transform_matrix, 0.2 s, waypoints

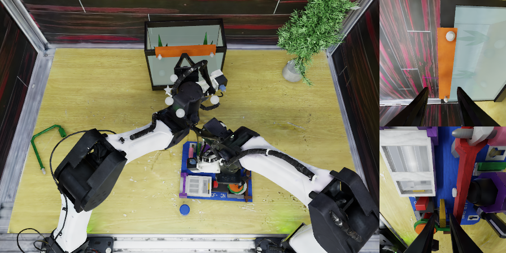R 217 -121 56, 1 0 -100, 100 -5 1, 28. L 503 2 213, 100 6 -5, -5 -1 -100, 50. Camera 4 -5 857, 42 -1 -91, 0 -100 1
right matrix: 0.047 0.999 0.007 0.217 0.999 -0.047 0.000 -0.121 0.000 0.007 -1.000 0.056; gripper: 0.028
left matrix: 0.065 -0.049 0.997 0.503 -0.998 -0.014 0.065 0.002 0.011 -0.999 -0.050 0.213; gripper: 0.050

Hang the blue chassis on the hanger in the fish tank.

right matrix: 0.054 0.999 -0.001 0.219 0.999 -0.054 -0.010 -0.119 -0.010 0.000 -1.000 0.044; gripper: 0.027
left matrix: 0.065 -0.063 0.996 0.503 -0.998 -0.011 0.064 0.002 0.007 -0.998 -0.064 0.213
